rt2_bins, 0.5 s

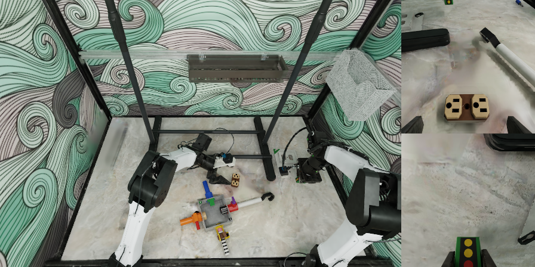R 329 -365 65, 5 -2 -100, 100 -1 5, 22. L 356 -62 59, -21 -85 -48, -97 24 0, 80. Camera -52 74 844, 63 -1 -78, -1 -100 1

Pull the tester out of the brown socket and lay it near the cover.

0 129 113 112 106 130 130 255 128 128 128 128 128 128 44
